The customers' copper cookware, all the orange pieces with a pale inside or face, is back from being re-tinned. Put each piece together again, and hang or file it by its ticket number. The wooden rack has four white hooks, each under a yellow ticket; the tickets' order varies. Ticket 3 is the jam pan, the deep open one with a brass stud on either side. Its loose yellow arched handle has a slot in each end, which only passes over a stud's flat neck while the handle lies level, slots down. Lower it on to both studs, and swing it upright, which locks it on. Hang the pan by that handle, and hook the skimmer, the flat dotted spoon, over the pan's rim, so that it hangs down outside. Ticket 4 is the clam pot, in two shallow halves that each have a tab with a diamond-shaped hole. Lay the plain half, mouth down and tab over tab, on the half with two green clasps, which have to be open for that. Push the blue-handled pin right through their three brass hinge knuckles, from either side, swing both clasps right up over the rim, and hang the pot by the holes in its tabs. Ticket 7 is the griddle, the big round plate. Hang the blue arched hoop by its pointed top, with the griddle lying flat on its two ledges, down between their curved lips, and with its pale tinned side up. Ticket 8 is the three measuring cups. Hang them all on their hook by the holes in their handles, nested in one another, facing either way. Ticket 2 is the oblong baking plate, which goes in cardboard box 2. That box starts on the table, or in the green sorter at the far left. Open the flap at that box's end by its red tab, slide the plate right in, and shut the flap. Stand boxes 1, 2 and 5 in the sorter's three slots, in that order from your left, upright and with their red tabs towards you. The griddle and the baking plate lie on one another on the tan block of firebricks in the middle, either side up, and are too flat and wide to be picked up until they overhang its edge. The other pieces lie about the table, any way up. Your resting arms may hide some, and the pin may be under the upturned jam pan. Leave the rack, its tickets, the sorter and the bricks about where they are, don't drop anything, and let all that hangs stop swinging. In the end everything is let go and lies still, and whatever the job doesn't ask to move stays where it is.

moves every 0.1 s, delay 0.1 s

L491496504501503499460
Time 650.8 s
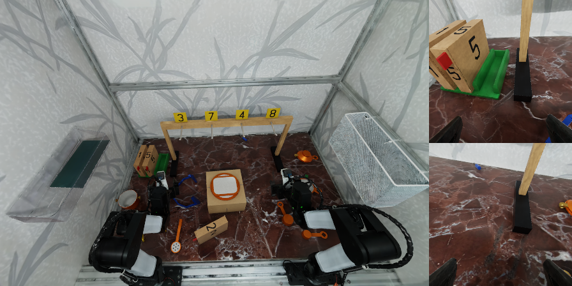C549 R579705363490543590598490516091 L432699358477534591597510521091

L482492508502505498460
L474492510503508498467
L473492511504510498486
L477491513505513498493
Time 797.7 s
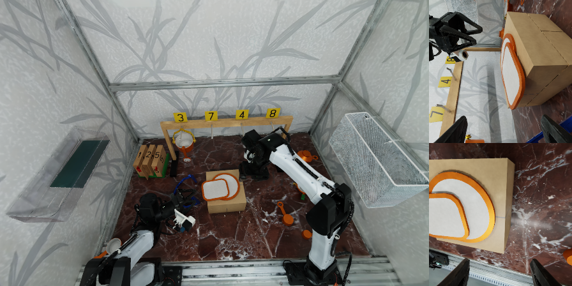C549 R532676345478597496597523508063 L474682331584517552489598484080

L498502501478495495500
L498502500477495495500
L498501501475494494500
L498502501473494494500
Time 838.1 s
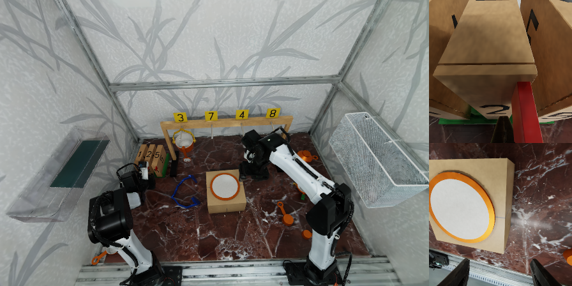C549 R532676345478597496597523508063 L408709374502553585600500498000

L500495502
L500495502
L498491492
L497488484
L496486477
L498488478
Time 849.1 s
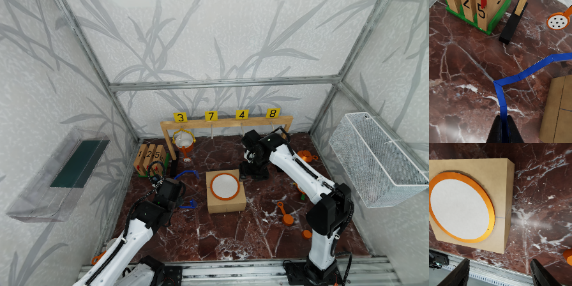C549 R532676345478597496597523508063 L451676329484575564590484541007

L506445510519510521494
L508447515520509520494
L511446519522509519494
L515447524524510518494
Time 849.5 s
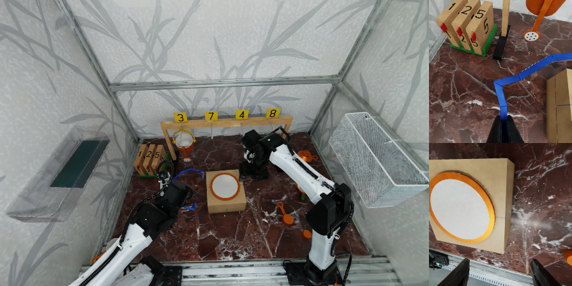C549 R532676345478597496597523508063 L454668330479564574597501526007

L518448527525510517494
L519452529525510517494
L520459529524511517494
L520464528523511518494
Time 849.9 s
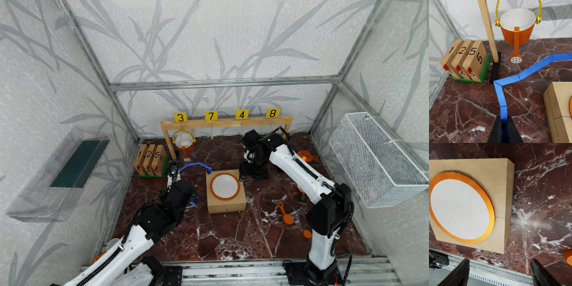C549 R532676345478597496597523508063 L460660337480546587598517513007

L522462528523512517494
L523459528524512516494
L523457528525512515494
L524458527526513514494
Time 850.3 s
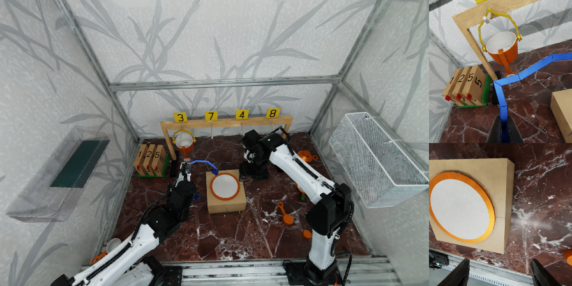C549 R532676345478597496597523508063 L465658344485530594593537503007

L525457526526514513494
L525457526526515513494
L526455526526515513494
L527456525526516513494
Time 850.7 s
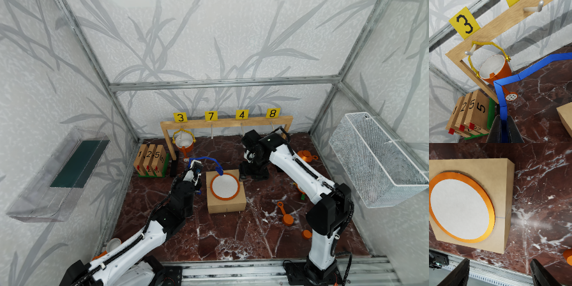C549 R532676345478597496597523508063 L470656352494515599584555496007

L527456523527517513494
L527458521526517512494
L526458520526517512494
L525459518525517510494
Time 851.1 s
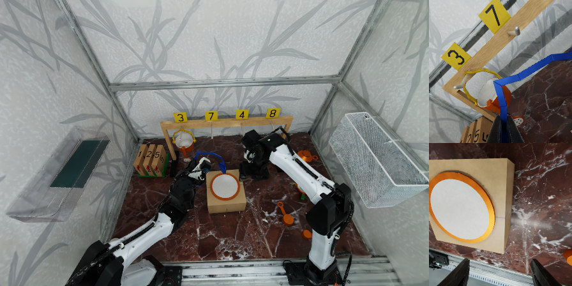C549 R532676345478597496597523508063 L476654360508503600572569492007

L523460516525516509494
L521458514524515508494
L521456512524514507494
L520452511523513506494
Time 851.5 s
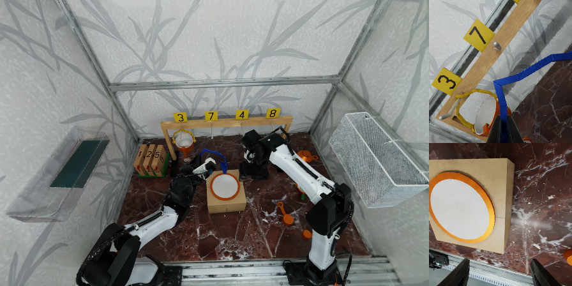C549 R532676345478597496597523508063 L480656366521496598559580490007

L518451509523512504494
L515454507521511503494
L512458503517508500494
L510462503516507500494
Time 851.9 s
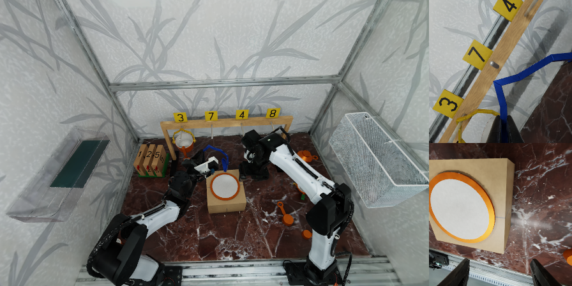C549 R532676345478597496597523508063 L483652370531489594552585493007

L510463504516507500494
L509465506516507501494
L508466507515506501494
L507466504514505499494
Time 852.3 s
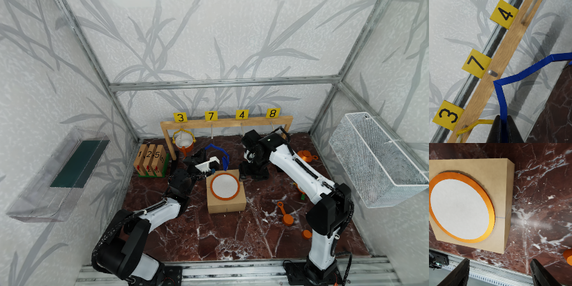C549 R532676345478597496597523508063 L485652372536487592547588494007

L506465501513504498494
L504466499512503496494
L503467499511503496494
L502467500511502495494
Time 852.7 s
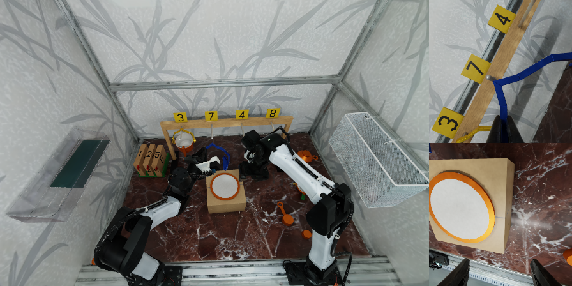C549 R532676345478597496597523508063 L486651372539486591546589494007

L502468500511502495494
L501472499510501496494
L500481499507501497494
L500491499503500498494
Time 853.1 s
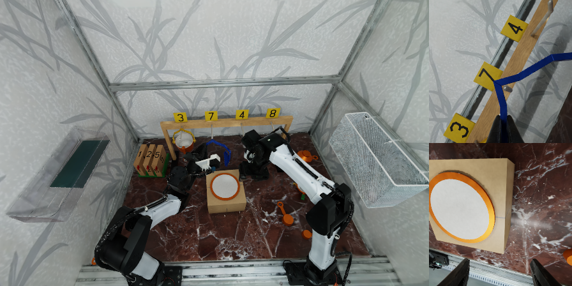C549 R532676345478597496597523508063 L486644372540476589549587502007

L500498500
hold
L500503501
L500503501
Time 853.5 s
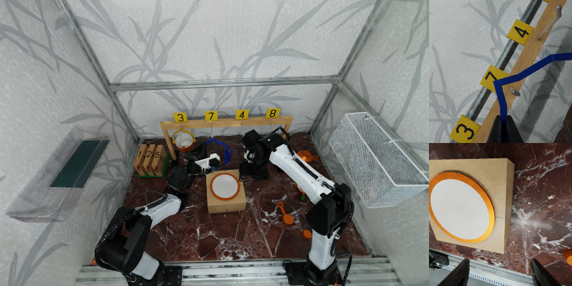C549 R532676345478597496597523508063 L486643372540475588549587503007

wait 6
L500499512
L500495523
L499499531
L497505530
L498510521
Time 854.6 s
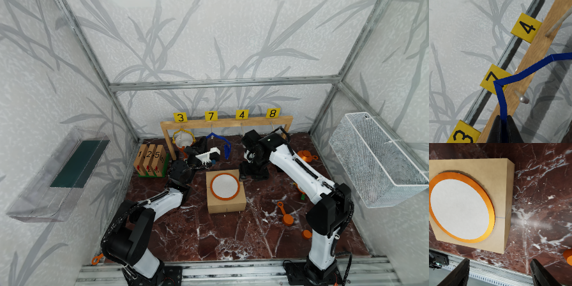C549 R532676345478597496597523508063 L486642381538474589550587504007

L500511515
L500507511
L500504510
L499503509
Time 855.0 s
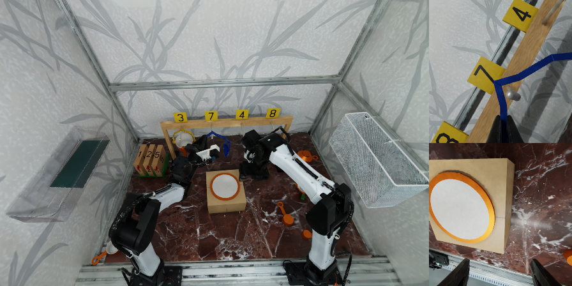C549 R532676345478597496597523508063 L486647386538477590549587501007

L499501507
L498497504
L499498503
L499500503
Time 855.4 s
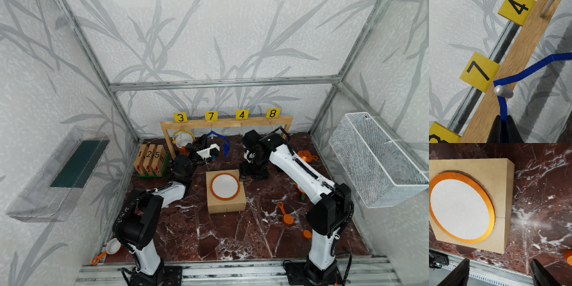C549 R532676345478597496597523508063 L486648388538477590549587501007

L499502504
L499502503
hold
hold
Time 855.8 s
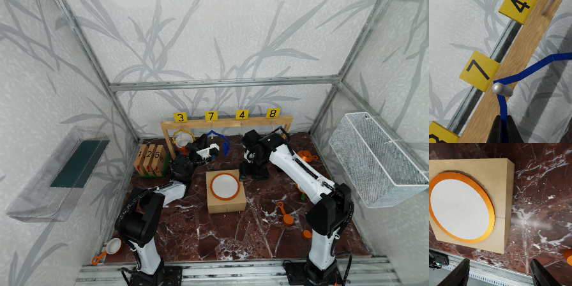C549 R532676345478597496597523508063 L485648389538476589550587502007

hold
hold
hold
hold
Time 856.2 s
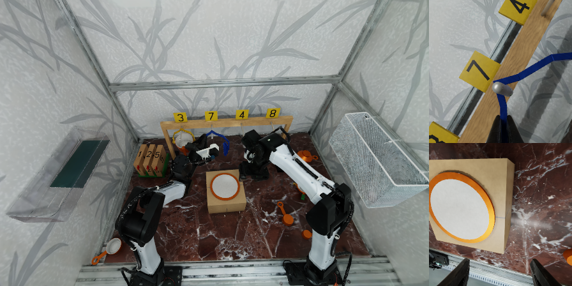C549 R532676345478597496597523508063 L485648389539475589550587502007

L500501500499499500517
L500501500499499500517
L500501500499499500513
hold
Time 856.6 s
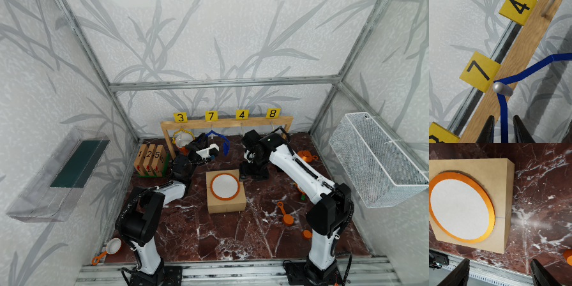C549 R532676345478597496597523508063 L485648389539475589550587502022

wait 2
L497501492
L493501485
L491501480
L492497482
L493496484
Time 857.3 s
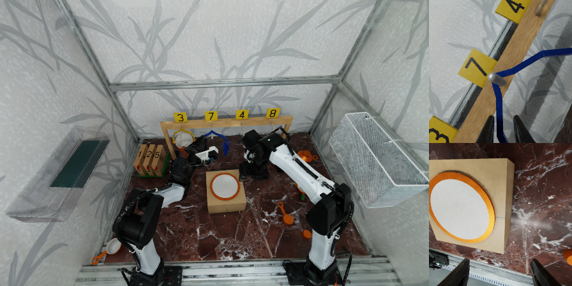C549 R532676345478597496597523508063 L484650385539477589549587501022

L494499486
L493503486
L493502487
L493499487
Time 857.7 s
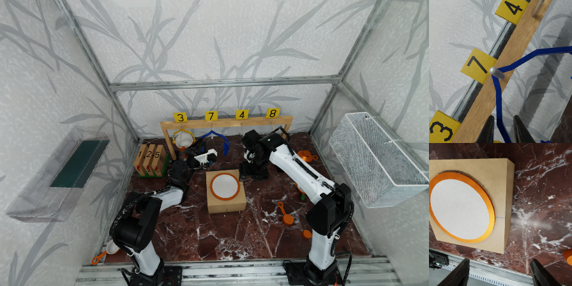C549 R532676345478597496597523508063 L483652383539478589549587500022

L493498487
L493498487
L493497489
L494496491
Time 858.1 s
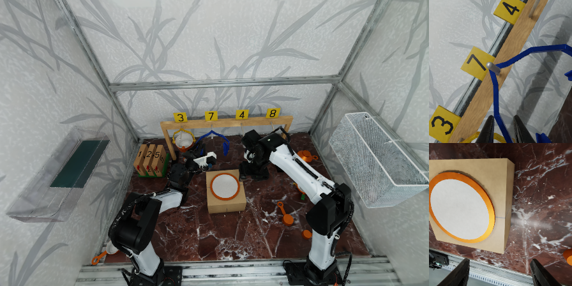C549 R532676345478597496597523508063 L483653381539478589549587500022

L495495493
L495495494
L495495494
L495496494
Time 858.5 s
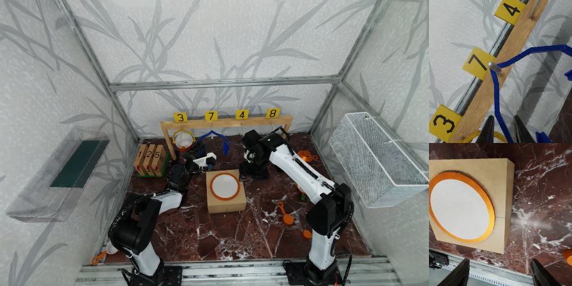C549 R532676345478597496597523508063 L482652380539477589549587501022

L496496495
L498498498
hold
hold
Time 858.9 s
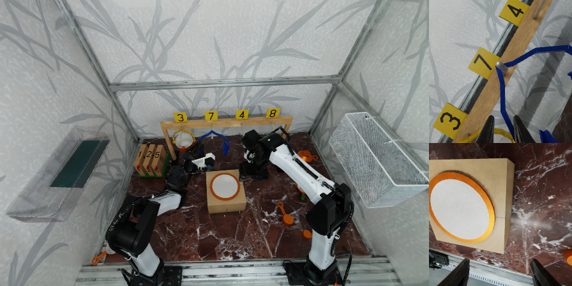C549 R532676345478597496597523508063 L481651379538475589550587502022

hold
R493501506503504500500 L486507499498501497500
R485501512506508500500 L472513499497501494500
R480505513510513499500 L467515500497501493500
R475508511513516499500 L473512500498502493500
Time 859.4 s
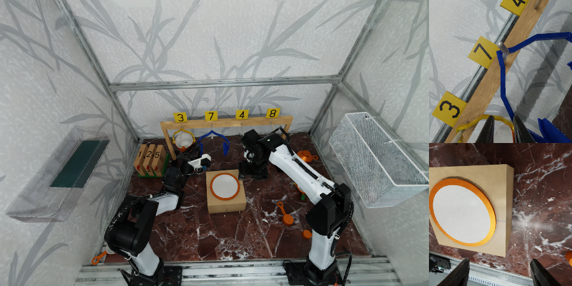C549 R530676347478597502597522504063 L472655379535477591553585501022

R473514506515519499500 L479505499500504496500
R473512504518522500500 L479504500500504500500
R476513505519520502500 L477500500501503503500
R480518507518518503500 L478494498502503506500
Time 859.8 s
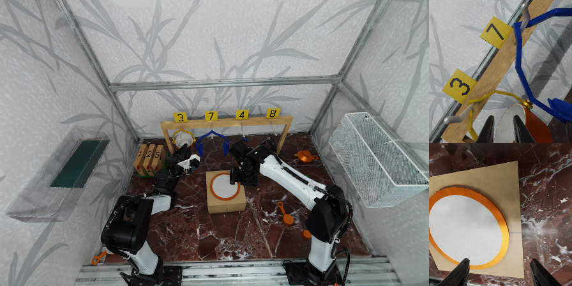C549 R522685344484598514598517492063 L463655379534475591555583502022

R488511511514514503500 L489493497501503505500
R494508511511510503500 L495494491502505507500
R497503510509506504500 L499500487501506510500
R499502506507504503500 L504512480499508513500
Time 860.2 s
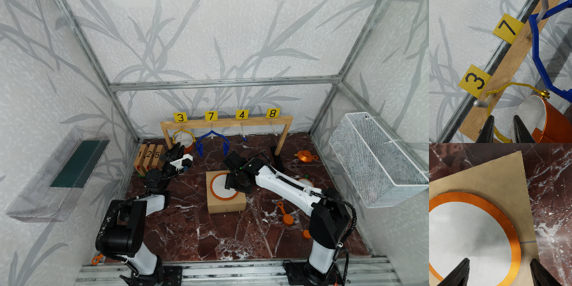C549 R520691345484596524597520483063 L458651376538473588552585504022

R499502505505502502500 L510519475499510514500
R499502504503502500500 L518529471499513516500
R499502503 L519535470500514517500
R500503502 L516531473501512516500
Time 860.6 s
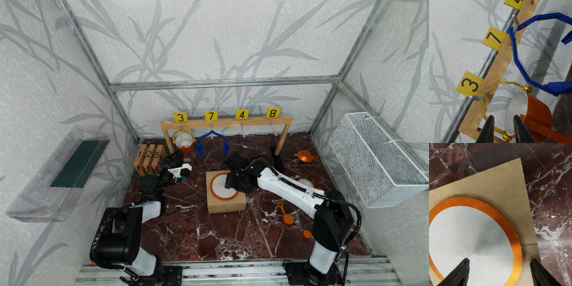C549 R519691346483595526596522482063 L460658368549480585541591497022

R500503501 L516527472504513516525
R500503501 L516526471505514516525
R500503500 L514525472505513515513
R500503500 L515528471504513515500
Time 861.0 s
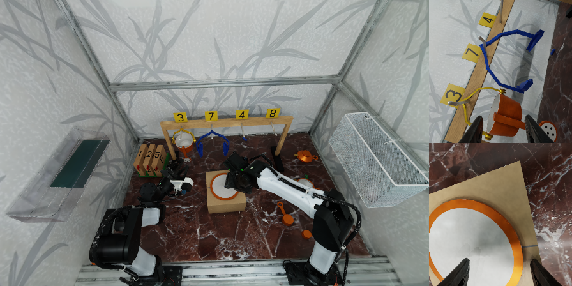C549 R519691346483595528596522482063 L463666359561486578529596494046

R500503499 L516531470504514516500
R500502499 L514530472503513515500
R500502499 L514531472503513515500
R500503499 L514531472503513515500
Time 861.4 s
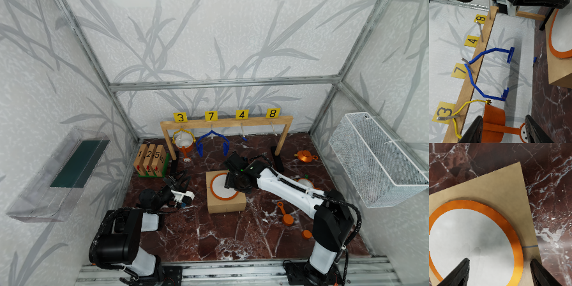C549 R519691346484594529596522482063 L467673350571493570515599494046

R500502499 L513532473502512514500
R500502499 L509524481501509511500
R500502499 L508522484500508509500
R500502499 L507520486500507508500
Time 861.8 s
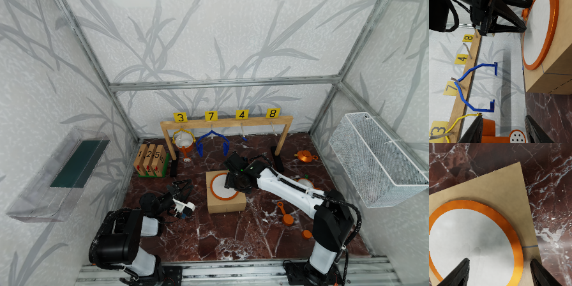C549 R519691346484594529596522482063 L470679344578499562504600496046

R500502499 L507522486499507508500
R500502499 L507521488498507507500
R500502499 L506519489498506506500
R500502499 L506517490498505505500
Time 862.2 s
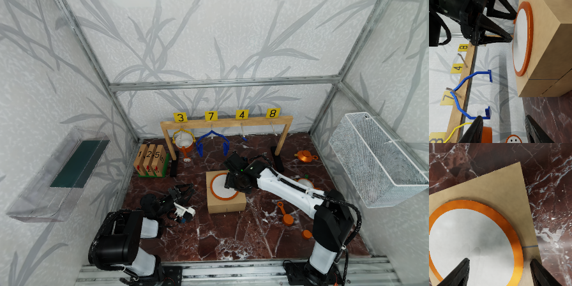C549 R519691346484594529596522482063 L471683341581503558498600498046

R500502499 L505516490497505505500
R500502499 L505515491497505505500
R500502499 L506515491497505504500
R501502499 L505515492497505503500
